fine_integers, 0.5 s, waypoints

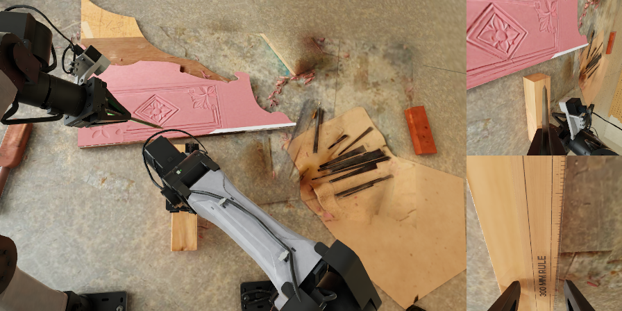R 231 -15 69, 0 1 -100, 0 -100 -1, 46. L 391 122 191, 5 -68 -73, 0 -73 68, 7. Camera 152 -24 712, 28 -14 -95, -4 -99 14
23127,-1450,6927,-31296,66,71,4576,39100,12248,19141,23958,243,568,728

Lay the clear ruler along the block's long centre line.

23532,-1260,11584,-30328,53,-1518,4129,39144,12275,19153,23954,208,589,0
